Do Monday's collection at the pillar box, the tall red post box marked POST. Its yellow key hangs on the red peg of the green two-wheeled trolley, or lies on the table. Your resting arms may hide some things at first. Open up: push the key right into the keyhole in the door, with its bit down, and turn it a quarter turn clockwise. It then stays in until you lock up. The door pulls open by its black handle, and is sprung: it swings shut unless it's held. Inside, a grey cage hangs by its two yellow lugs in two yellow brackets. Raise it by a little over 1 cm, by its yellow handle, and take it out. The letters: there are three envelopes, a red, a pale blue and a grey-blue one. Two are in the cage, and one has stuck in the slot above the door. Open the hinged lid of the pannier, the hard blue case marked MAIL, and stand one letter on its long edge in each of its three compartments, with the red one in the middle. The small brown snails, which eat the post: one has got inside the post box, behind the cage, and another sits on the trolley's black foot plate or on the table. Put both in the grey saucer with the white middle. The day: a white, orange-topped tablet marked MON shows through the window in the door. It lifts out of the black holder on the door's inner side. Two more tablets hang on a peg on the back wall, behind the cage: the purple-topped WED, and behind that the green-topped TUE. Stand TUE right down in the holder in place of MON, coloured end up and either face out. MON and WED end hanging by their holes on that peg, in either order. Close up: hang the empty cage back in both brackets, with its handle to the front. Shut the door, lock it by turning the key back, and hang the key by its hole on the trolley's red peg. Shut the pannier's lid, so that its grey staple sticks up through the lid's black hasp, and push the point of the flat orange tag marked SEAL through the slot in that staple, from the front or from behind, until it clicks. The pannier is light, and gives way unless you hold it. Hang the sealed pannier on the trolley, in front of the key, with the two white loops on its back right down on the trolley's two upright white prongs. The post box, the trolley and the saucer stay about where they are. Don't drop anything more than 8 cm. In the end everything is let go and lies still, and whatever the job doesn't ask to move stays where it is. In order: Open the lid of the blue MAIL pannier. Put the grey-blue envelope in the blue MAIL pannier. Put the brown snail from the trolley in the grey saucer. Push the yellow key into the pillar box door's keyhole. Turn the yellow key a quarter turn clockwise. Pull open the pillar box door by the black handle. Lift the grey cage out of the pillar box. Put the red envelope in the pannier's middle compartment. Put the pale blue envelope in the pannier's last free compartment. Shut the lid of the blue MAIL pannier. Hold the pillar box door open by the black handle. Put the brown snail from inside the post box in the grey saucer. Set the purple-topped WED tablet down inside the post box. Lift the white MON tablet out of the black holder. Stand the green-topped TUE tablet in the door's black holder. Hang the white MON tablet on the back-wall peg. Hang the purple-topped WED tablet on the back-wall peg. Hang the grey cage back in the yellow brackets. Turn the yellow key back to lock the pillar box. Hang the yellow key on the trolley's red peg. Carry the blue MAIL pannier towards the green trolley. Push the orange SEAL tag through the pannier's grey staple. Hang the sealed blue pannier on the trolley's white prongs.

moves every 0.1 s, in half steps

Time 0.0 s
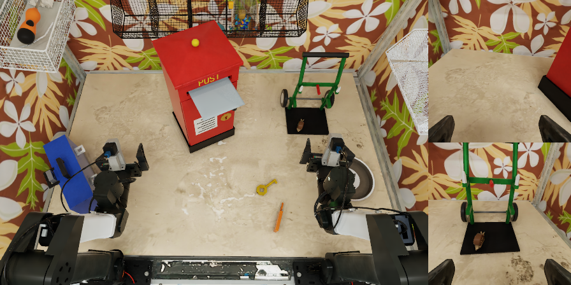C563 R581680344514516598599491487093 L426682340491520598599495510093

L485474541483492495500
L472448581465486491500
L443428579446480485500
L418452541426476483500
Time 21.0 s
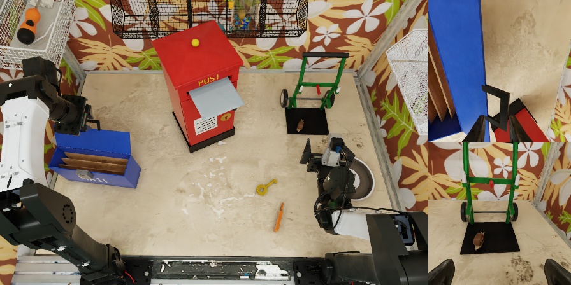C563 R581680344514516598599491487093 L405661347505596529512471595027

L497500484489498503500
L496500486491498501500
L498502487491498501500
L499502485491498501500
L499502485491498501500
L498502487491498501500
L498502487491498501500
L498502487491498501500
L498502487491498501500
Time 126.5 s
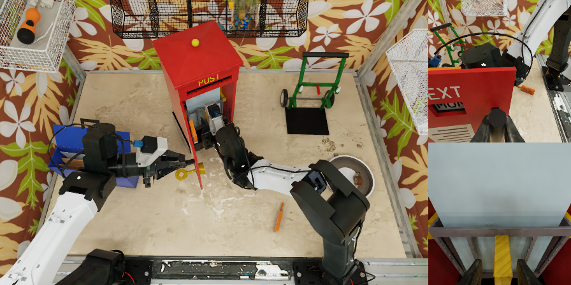C563 R490676363458524588590499544036 L480646313596522519519500402016

R504482501
R504478501
R504474501
R503474503
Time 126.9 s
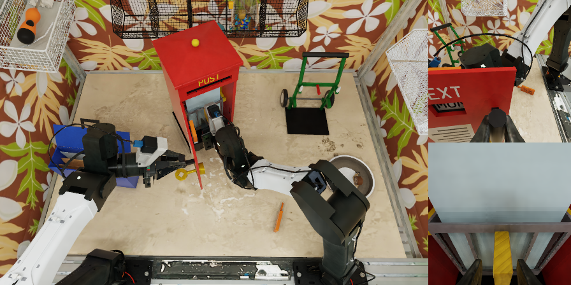C563 R490677362458525587590498544036 L480646313596522519519500402016

R503472503
R503472503
R503472503
R503472503
R503472503
R503472503
R504476501
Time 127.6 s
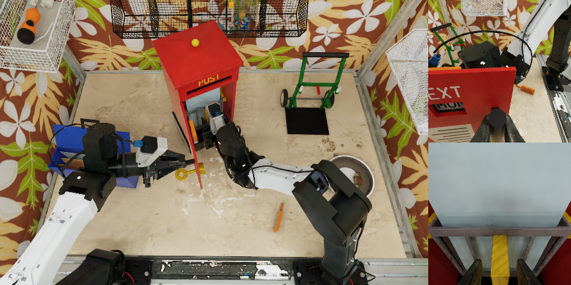C563 R490675363457524587590499544036 L480646313596522519519500402016

R502484501
R500496500
hold
hold
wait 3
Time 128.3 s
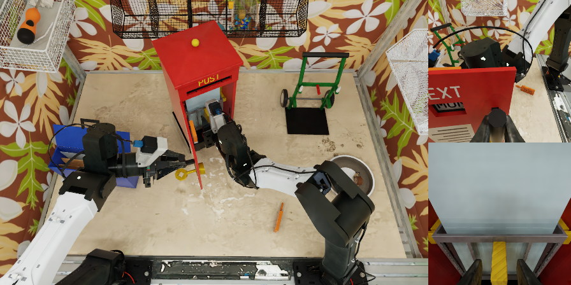C563 R490673363457523587589499545036 L480646313596522519519500402016

hold
R500502500500502500492
R500504500500502500492
R500504500500502500484
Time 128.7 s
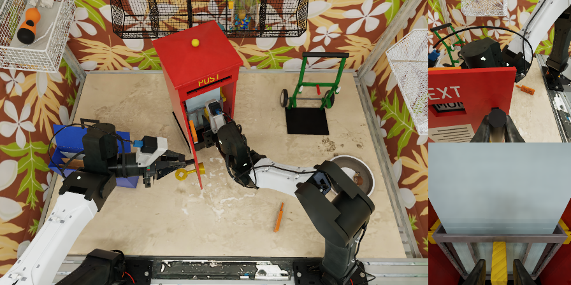C563 R490673363457523587589499545026 L480646313596522519519500402016

R498504499500500500484
R498502499500500500485
R498504499500500500489
R498504499500500500491
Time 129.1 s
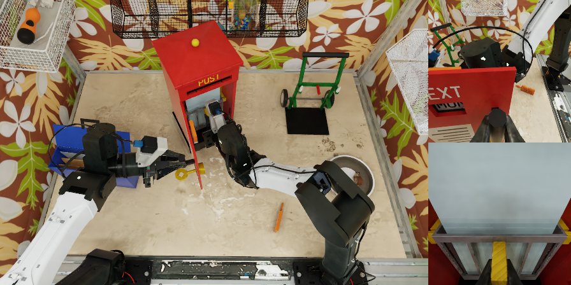C563 R490673363457523587589499545012 L480646313596522519519500402016

R498504499500500500495
R498502499500500500495
R498504499500500500495
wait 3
R498490499
R497476501
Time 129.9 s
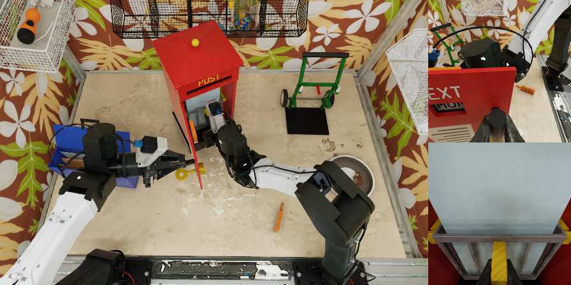C563 R490673363457524587589499545012 L480646313596522519519500402016

R497464501
R498452499
R498454499
R497456501
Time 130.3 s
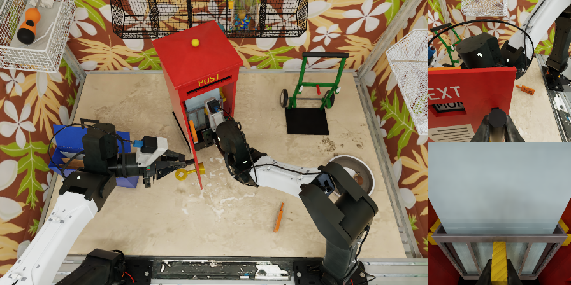C563 R490672363458527586589498545012 L480646313596522519519500402016

R497458501506500506490
R497460501506500508490
R497460501506500508490
R497458501508500509490
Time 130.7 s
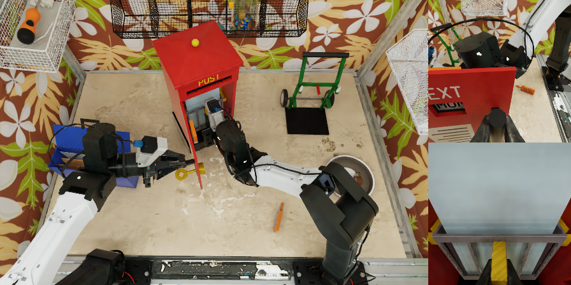C563 R490672363458528586589497545012 L480646313596522519519500402016

R497460501508500509490
R497460501508500509490
R497460501508500509490
R497460501508500509490
R497460501508500509490
R497462501506500508490
R497466503506500506490
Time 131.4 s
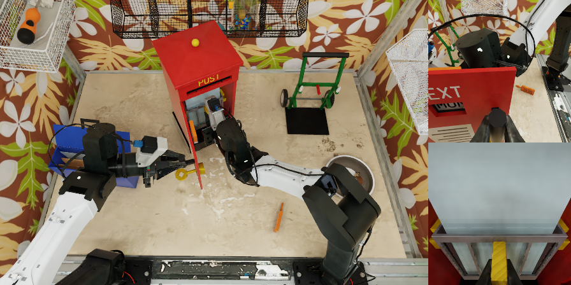C563 R490669363457526587589498545012 L480646313596522519519500402016

R497478503505500506490
R497490501
R497494501
R497494501
R497494501
R497494501
R497494501
R497494501
R497494501
R497494501
R497494501
R497494501
R501500492
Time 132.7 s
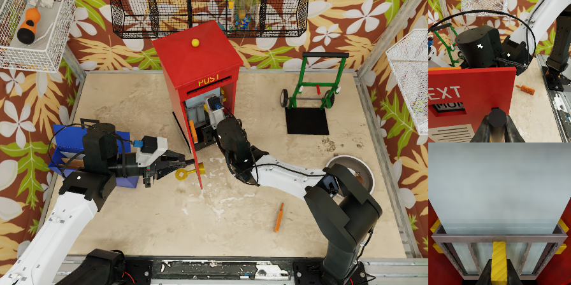C563 R490668363457525587589499545012 L480646313596522519519500402016

R504508482
R511510472
R518516464
R520522456
